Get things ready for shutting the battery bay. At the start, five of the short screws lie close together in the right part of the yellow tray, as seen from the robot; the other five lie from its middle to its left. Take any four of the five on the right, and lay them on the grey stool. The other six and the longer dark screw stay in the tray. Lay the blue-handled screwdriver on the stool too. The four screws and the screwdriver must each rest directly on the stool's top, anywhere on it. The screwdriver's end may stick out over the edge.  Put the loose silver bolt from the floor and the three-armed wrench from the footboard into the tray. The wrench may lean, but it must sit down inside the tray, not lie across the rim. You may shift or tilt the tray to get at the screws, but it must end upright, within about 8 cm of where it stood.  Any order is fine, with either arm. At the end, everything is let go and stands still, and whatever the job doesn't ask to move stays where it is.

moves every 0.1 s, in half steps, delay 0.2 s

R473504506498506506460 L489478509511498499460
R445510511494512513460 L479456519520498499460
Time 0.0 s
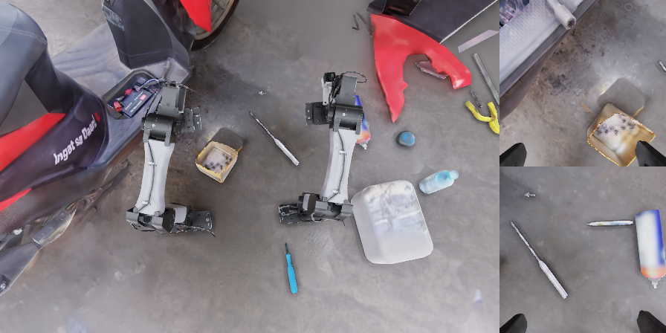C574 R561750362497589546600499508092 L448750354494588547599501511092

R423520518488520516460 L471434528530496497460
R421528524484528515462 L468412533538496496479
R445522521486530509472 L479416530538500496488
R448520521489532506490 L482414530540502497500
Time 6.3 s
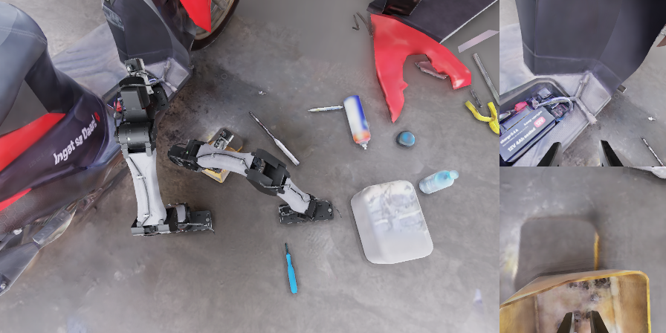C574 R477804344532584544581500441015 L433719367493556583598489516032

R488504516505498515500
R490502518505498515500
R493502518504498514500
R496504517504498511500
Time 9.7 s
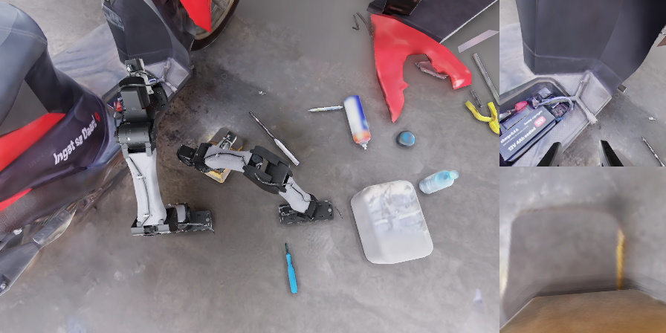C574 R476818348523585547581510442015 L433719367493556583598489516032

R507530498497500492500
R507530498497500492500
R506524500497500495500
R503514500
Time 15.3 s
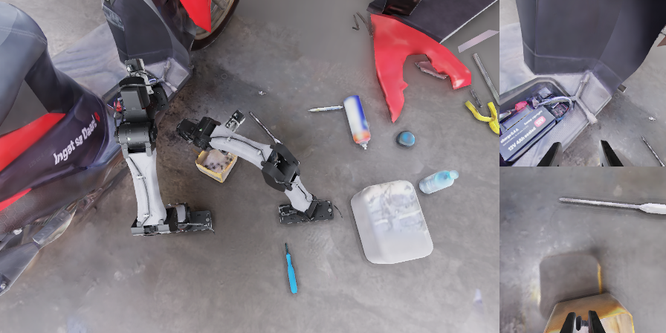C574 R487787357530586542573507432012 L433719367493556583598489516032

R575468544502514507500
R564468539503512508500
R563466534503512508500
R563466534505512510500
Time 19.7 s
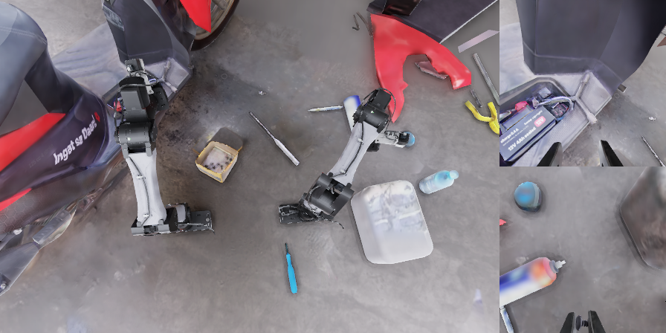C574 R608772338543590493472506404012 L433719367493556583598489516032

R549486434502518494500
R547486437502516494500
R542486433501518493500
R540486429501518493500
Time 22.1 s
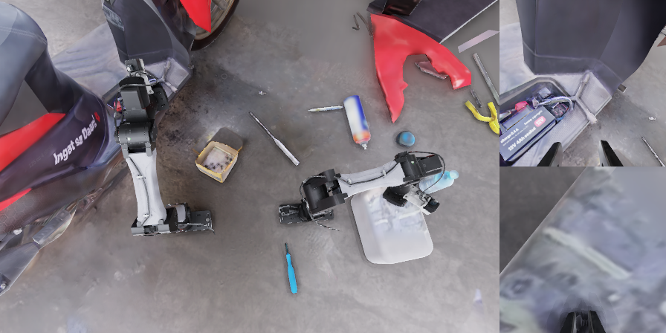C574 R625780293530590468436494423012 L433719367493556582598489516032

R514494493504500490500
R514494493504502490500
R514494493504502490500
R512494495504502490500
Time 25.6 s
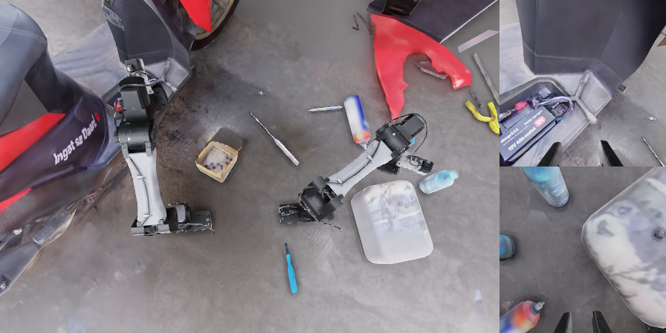C574 R618767323545589488461508408019 L433719367493556582598489516032

R459504568506484500500
R462504562504486501500
R456504563504486501500
R452504564504486501500
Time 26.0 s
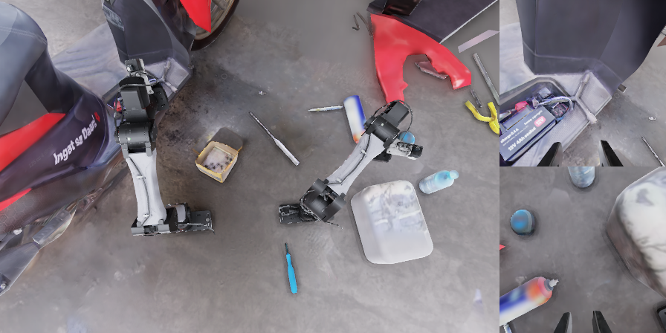C574 R611767334546589497472511405019 L433719367493556582598489516032

R452504562503486503500
R449506559502486504500
R446508559500486503500
R443510556499484504500
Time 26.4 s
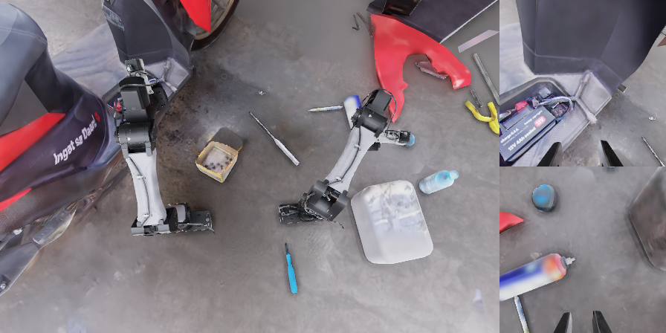C574 R603767344546589505483514403019 L433719367493556582598489516032

R439512555498484506500
R438512553498486506500
R434514554496484507500
R429516552495484506500
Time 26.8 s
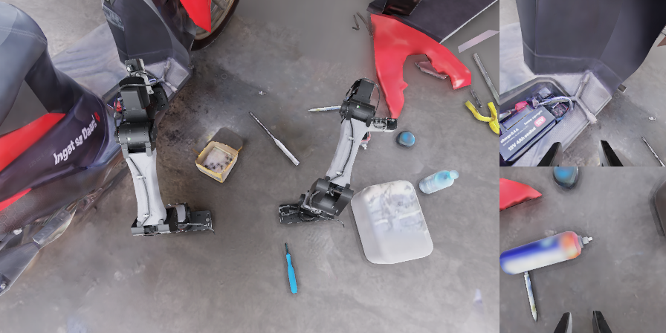C574 R593768354543589511494515401019 L433719367493556582598489516032

R425518549493484508500
R421518545492484509500
R445516529492492506500
R442516524492492506500
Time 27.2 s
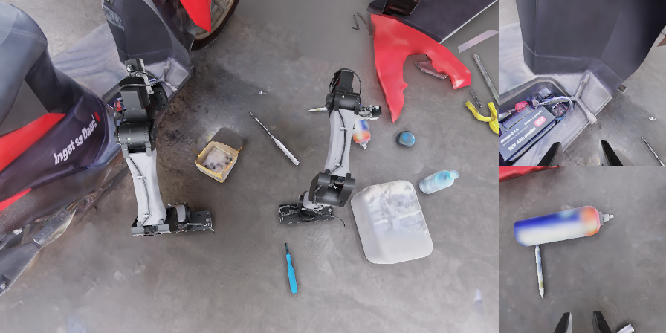C574 R582769363540590515505514401019 L433719367493556582598489516032

R435518523490490505500
R418520530489486506500
R436520521490490505500
R436522516490490505500
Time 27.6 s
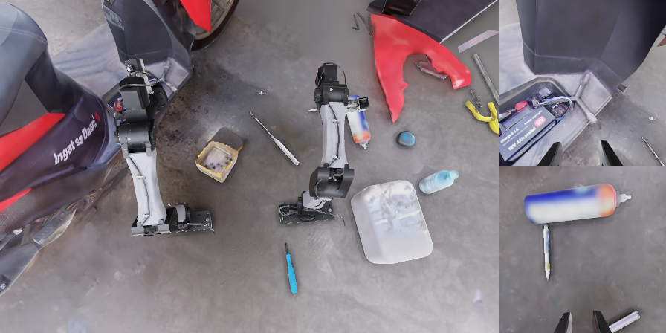C574 R572771369537591517513513402019 L433719367493556582598489516032

R431522512489490504500
R415522516488486505500
R431522512488490505500
R434524503486490504500
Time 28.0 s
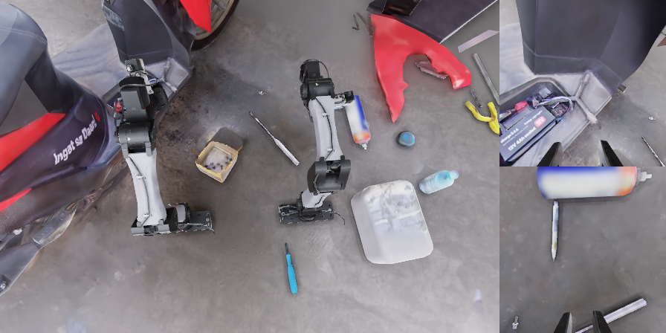C574 R561772373534592518521512403019 L433719367493556582598489516032

R429524499487490502500
R412526501486486501500
R432524499487490502500
R434524493486490501500
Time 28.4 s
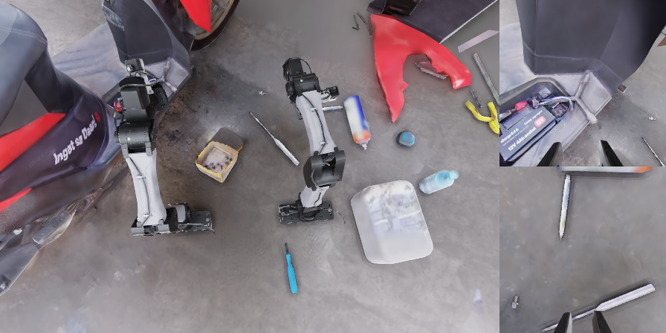C574 R549774376531593519529510405019 L433719367493556582598489516032

R431524488487490499500
R415524488486486498500
R430524487487490499500
R436526482486492498500
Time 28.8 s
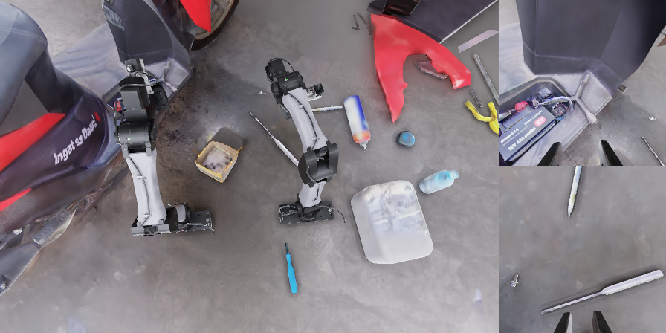C574 R537776376529594520536508407019 L433719367493556582598489516032

R434526475486492498500
R417526473486488498500
R433524474487490497500
R438524470487492497500
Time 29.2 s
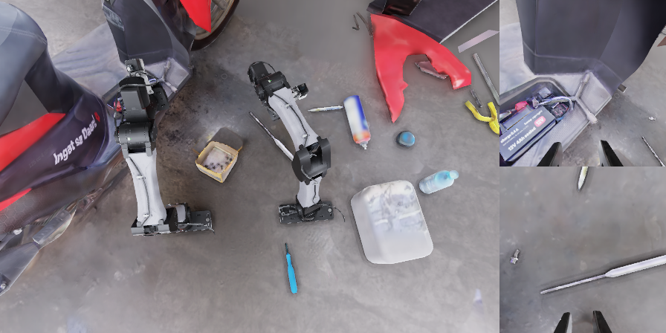C574 R525778375527594520543507410019 L433719367493556582598489516032

R438524465487492494500
R423524460487488494500
R439524463487490494500
R445524457487490494500
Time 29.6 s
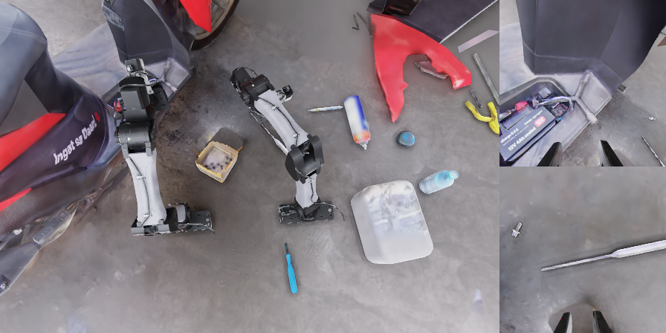C574 R513780373525595521550506413019 L433719367493556582598489516032

R446522453487492494500
R434524448487488494500
R446524453488490492500
R451524447488490492500
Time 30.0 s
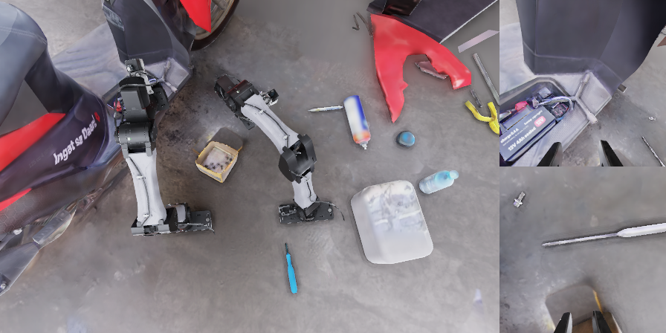C574 R502781368523595522556506418019 L433719367493556582598489516032

R454522444489492491500
R442520436491488492500
R452522445491490492500
R458524442489492491500
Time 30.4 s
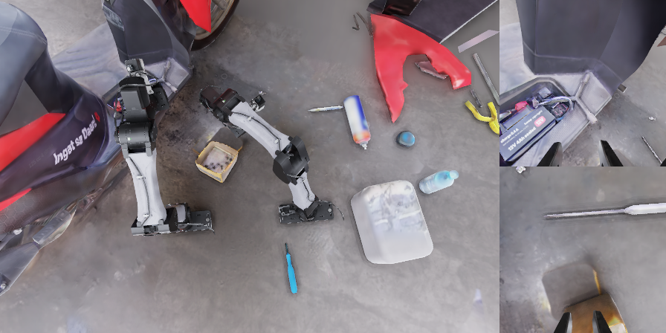C574 R492782361521595523563505422019 L433719367493556582598489516032

R460522439489492491500
R451522428492488491500
R463522436492490491500
R470528434491490489500
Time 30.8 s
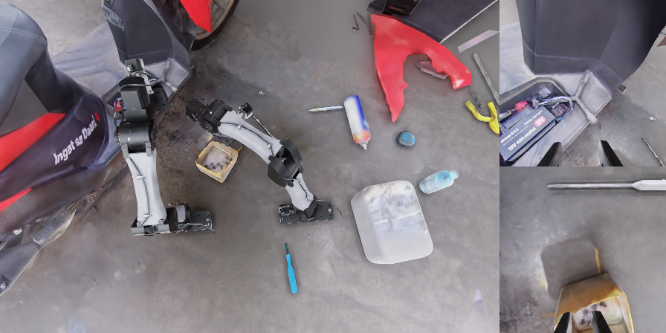C574 R483783353518595525568506427019 L433719367493556582598489516032

R476530436492492488500
R476534436492492488500
R477536435493492486500
R488534453493496486500
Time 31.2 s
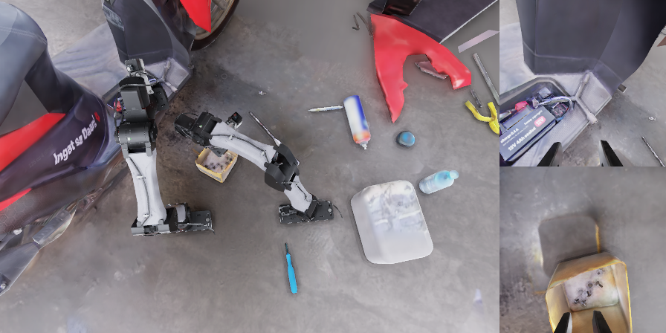C574 R476784345516595526573506432019 L433719367493556582598489516032

R497536463492498485500
R502538470493500483500
R503540469493498483500
R502538467493498483500
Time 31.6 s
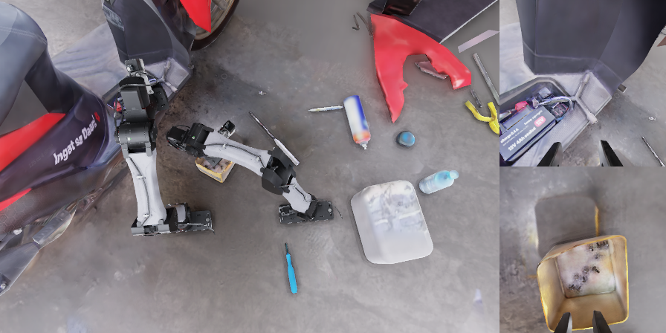C574 R473786339516595526575505435019 L433719367493556582598489516032

R505536470493498483500
R507538474492498482500
R507538474492498482500
R508536473493498483500
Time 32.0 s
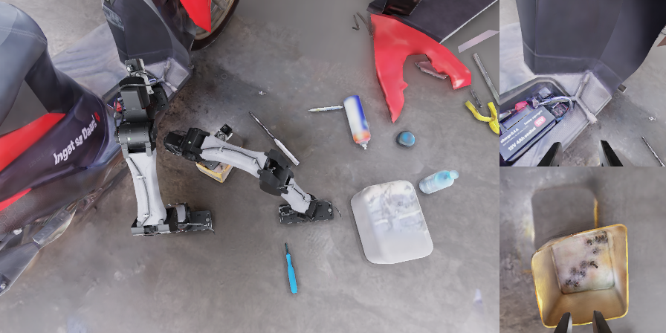C574 R471788337517595526577504436019 L433719367493556582598489516032

R509530474493500483500
R511526478493500486500
R514526483493500486500
R515526486493500486500
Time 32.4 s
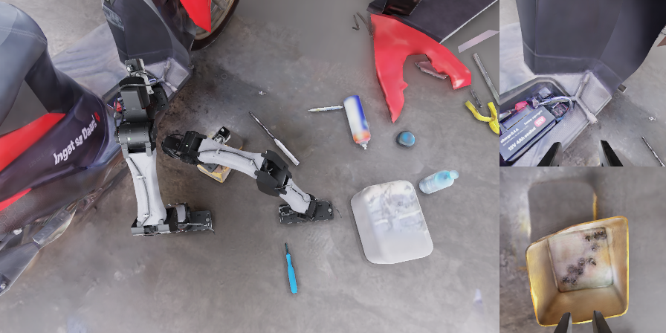C574 R470789335518595526578502437019 L433719367493556582598489516032

R516526485493500486500
R516526485493500486500
R515524486493500486500
R513518488495500488500
R511508491497502492500
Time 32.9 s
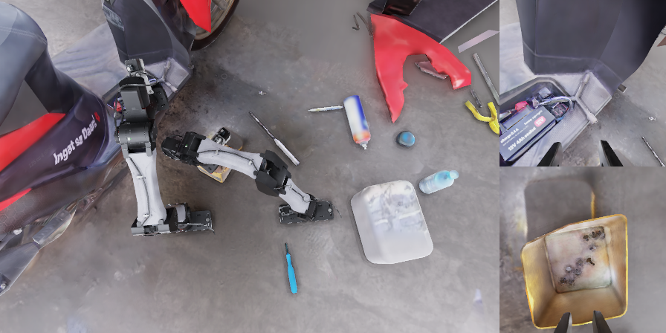C574 R470791334520595524578499437019 L433719367493556582598489516032

R510500495
R507498498
R506498500
hold
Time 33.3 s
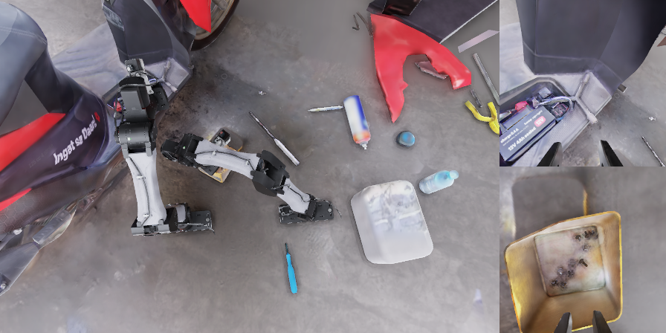C574 R471793333524594523577496436019 L433719367493556582598489516032

hold
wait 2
R512520513494502495500
R524544524488506487500
R533566532482508481500
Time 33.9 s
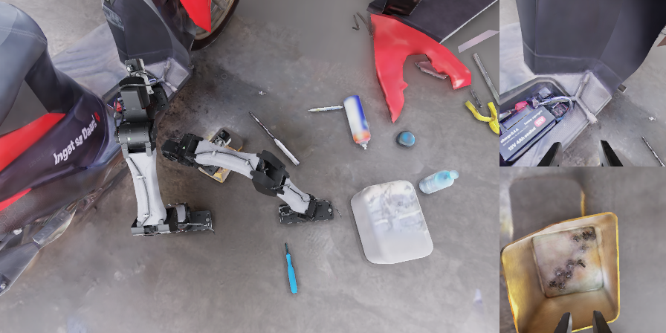C574 R472793333525594522577495436019 L433719367493556582598489516032

R538580541477510478500
R529562531480506483500
R517558520487502491500
R509556511493498496500
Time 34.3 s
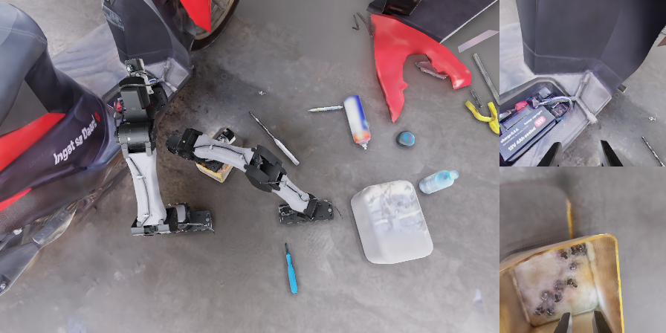C574 R478803338536592512571481432019 L433719367493556582598489516032

R502546510
R491552516499496504500
R484552521501496508500
R486548522501498508500
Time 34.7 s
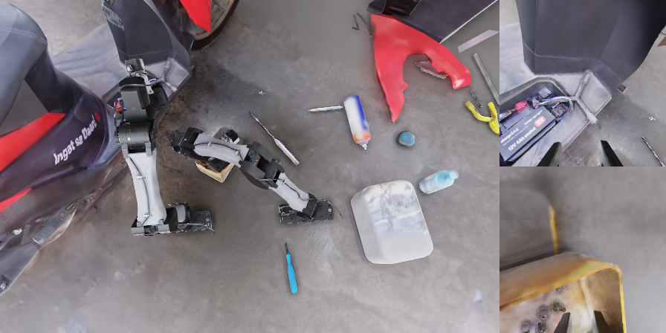C574 R481809337542591508570474433019 L433719367493556582598489516032

R485546524501498508500
R483540522502498510500
R486538519503498508500
R486532519502498507500
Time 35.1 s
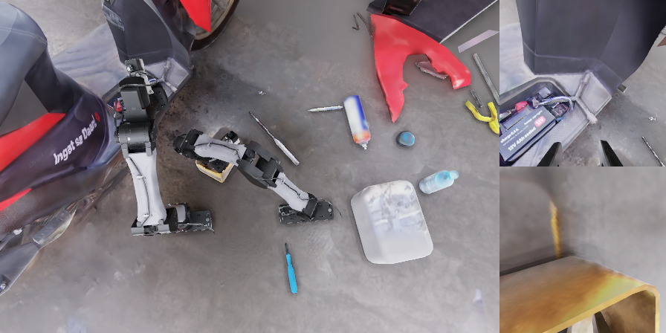C574 R481814337541591508570474434019 L433719367493556582598489516032

R486532519502498507500
R487532521502498507500
R490532521502500507500
R490532521502500507500
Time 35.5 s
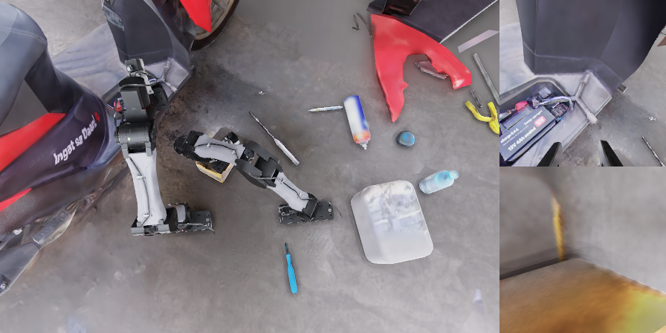C574 R481817337541591508570474434019 L433719367493556582598489516032

R489528519502500507500
R489522519502498507500
R487520518502498507500
R487520518502498507500
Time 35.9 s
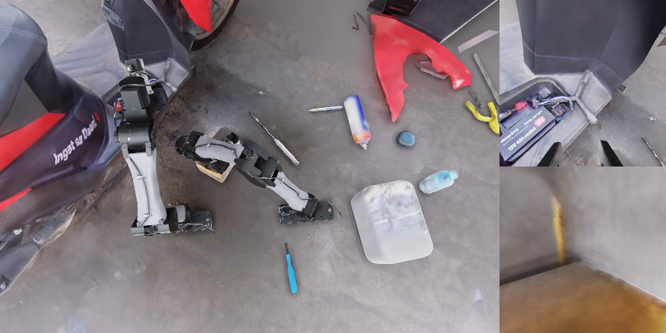C574 R481819338541591508570474434019 L433719367493556582598489516032

R487518518502498507500
R487520518502498507500
R488518516502500507500
R490518515503500505500
R490518512503500505500
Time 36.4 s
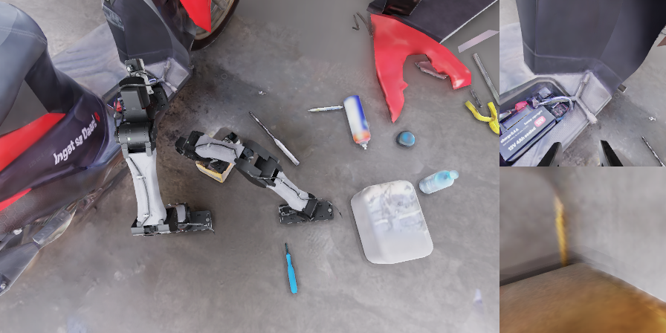C574 R481819338540591508571474435019 L433719367493556582598489516032

R490516512503502505500
R490516512503502505500
R490516512503502505500
R489516509
R489516509
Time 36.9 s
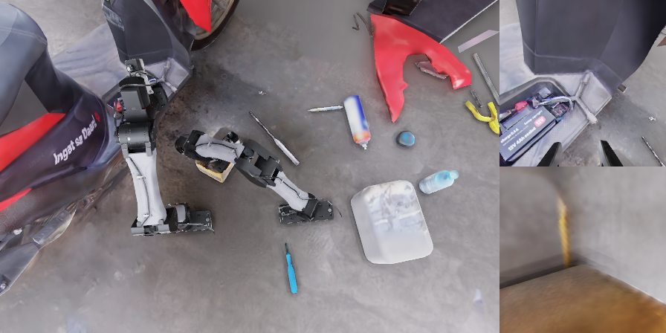C574 R481819339540591508571475435019 L433719367493556582598489516032

R489516509
R489516509
R491516508
R493514508
R493514508
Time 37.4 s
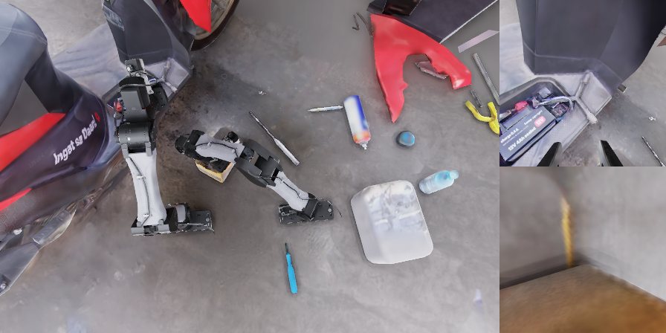C574 R481820339539592508571475435019 L433719367493556582598489516032

R493512508
R497498503501500498500
R503484497501500496500
R496464499503500500500
R490446502504500501500
R487418499505500504500
R491396492
R491378474507498504500
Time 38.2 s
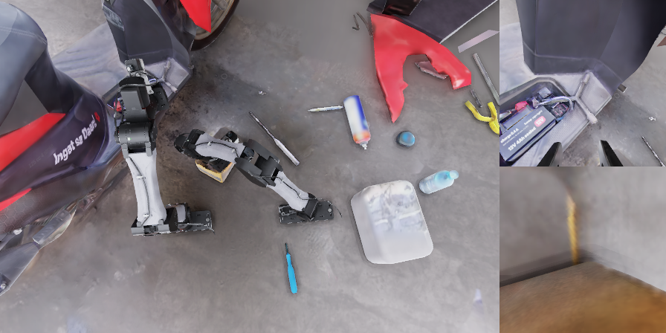C574 R478817340536593509572479434019 L433719367493556582598489516032

R487364457513496509500
R485364444516492512500
R480358443520490517500
R495382464517494514500
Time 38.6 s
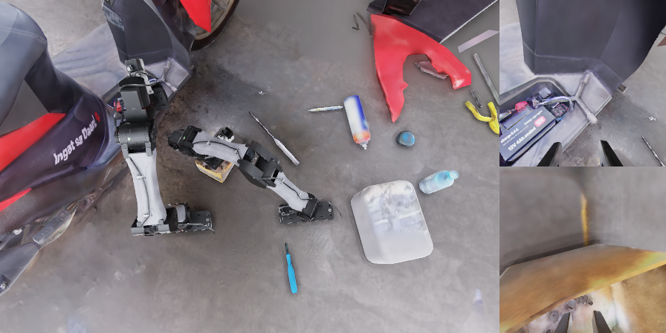C574 R473808337532594512574484435019 L433719367493556582598489516032

R510410482515500507500
R522434493510502501500
R521442494508502499500
R520442496507500501500
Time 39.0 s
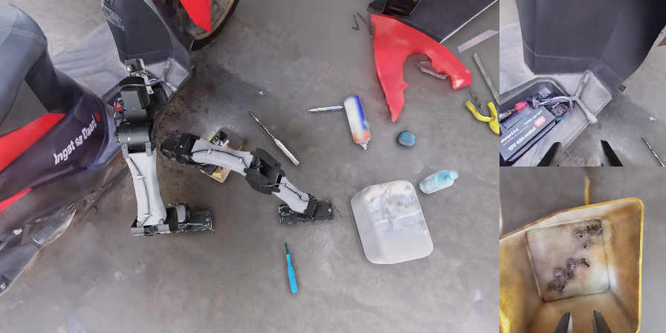C574 R470800333525595517577491437019 L433719367493556582598489516032

R520442496507500501500
R517446496507500501500
R512458495
R511478494
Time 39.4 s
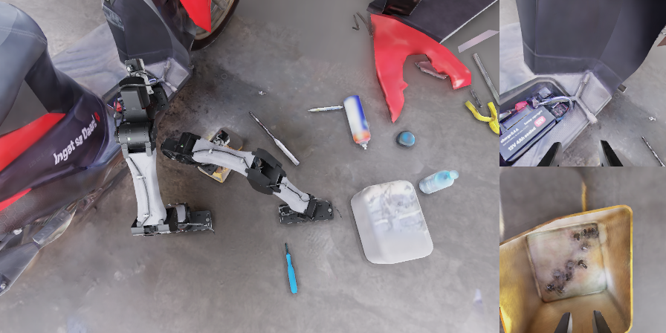C574 R471795334524595519577493436019 L433719367493556582598489516032

R514498491498498493500
R514506493497500492500
R514506493497500492500
R514506493497500492500
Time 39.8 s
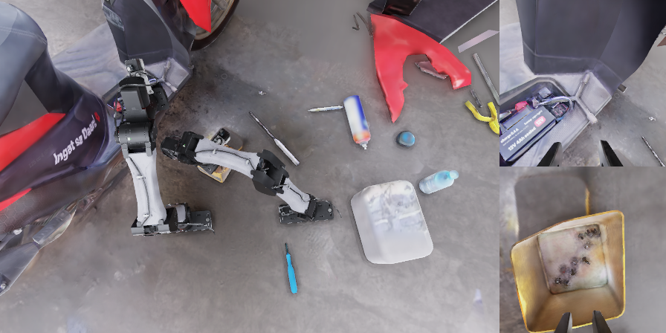C574 R470792334522595522577497436019 L433719367493556582598489516032

R514506493497500492500
R512506495497500492500
R512506495497500492500
R512506495497500492500
R512506495497500492500
R512506495497500492500
R512504495497500492500
R512504495497500492500
R512506495497500492500
R512504495497500492500
R512504495498500493500
R512500495497500495500
R512498495497500495500
R512498495497500495500
R526522507492502488500
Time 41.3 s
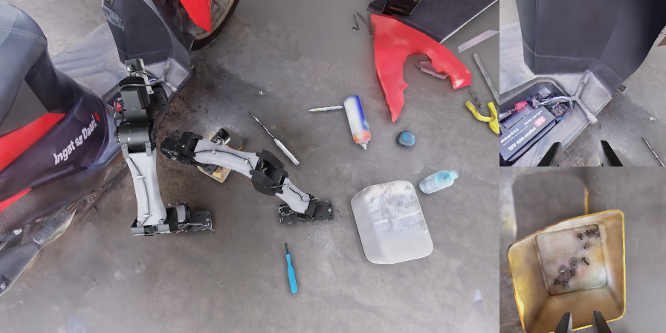C574 R470793334523595521577496436019 L433719367493556582598489516032

R538544520489504480500
R548568531484506473500
R552580537480506472500
R543562530483504477500
R528554516488500487500
R516550506490498494500
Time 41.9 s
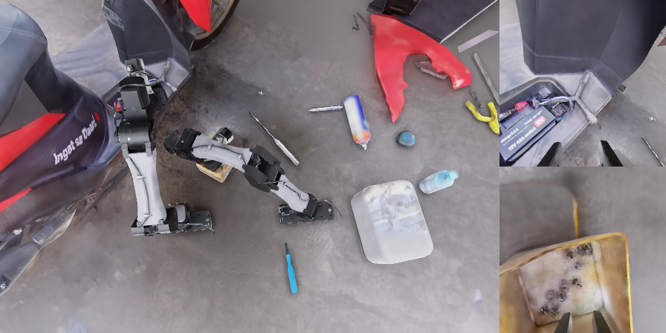C574 R477804339537592514572481433019 L433719367493556582598489516032

R512548505491498498500
R498550509
R490548515498500509500
R480548520501502514500
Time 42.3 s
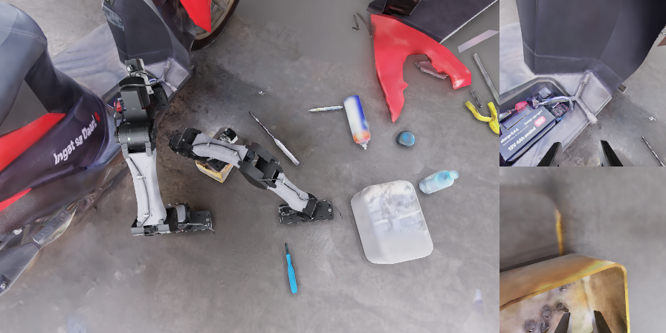C574 R482808337545589510571472435019 L433719367493556582598489516032

R475546523501502517500
R468548525504502520500
R464550527504500522500
R461552527506500524500
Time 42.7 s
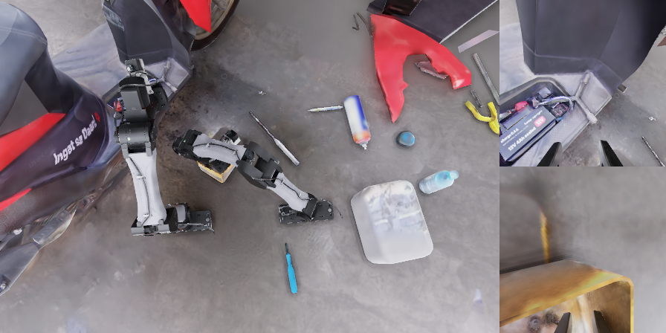C574 R484811337549587508569467436019 L433719367493556582598489516032

R458552530506502524500
R457548531507502525500
R457544531507502525500
R457538529507502525500
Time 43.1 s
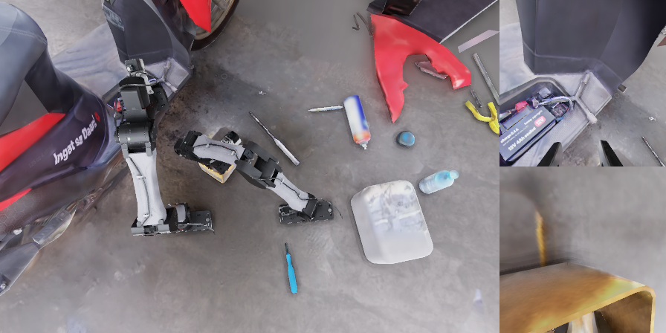C574 R485813336550586508569466436019 L433719367493556582598489516032

R457536529507502525500
R455534527507500525500
R455534527507500525500
R455534527507500525500
R456532526507502525500
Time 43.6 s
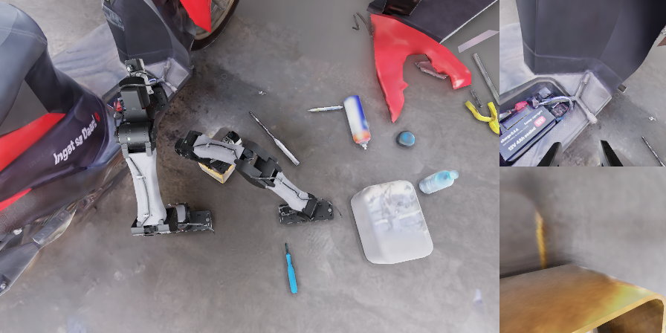C574 R485814337549587508569467436019 L433719367493556582598489516032

R458526524507502522500
R462520520507502522500
R466514515506500518500
R472510510505500515500
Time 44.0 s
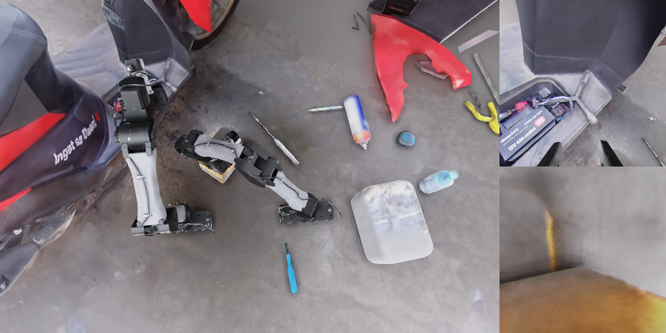C574 R483817339545589508570470435019 L433719367493556582598489516032

R479504509505500510500
R486500507505500507500
R492498503
R496498502
